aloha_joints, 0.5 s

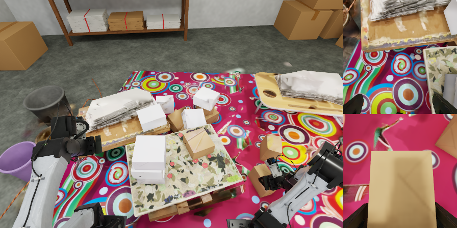R joints -50 123 39 9 -32 -63, 262 -484 110, 54 18 -82, 29 -96 -1, 80. L joints 13 55 57 -58 0 0, 243 364 424, 55 13 -82, 22 -98 0, 92. Camera -128 1 1026, 68 3 -73, 3 -100 -2
[0.220, 0.966, 1.001, -1.007, -0.001, -0.004, 1.00, -0.872, 2.153, 0.675, 0.159, -0.553, -1.093, 0.87]

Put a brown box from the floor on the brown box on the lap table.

[0.220, 0.966, 1.001, -1.007, -0.001, -0.004, 1.00, -0.870, 2.144, 0.682, 0.138, -0.535, -1.093, 0.75]
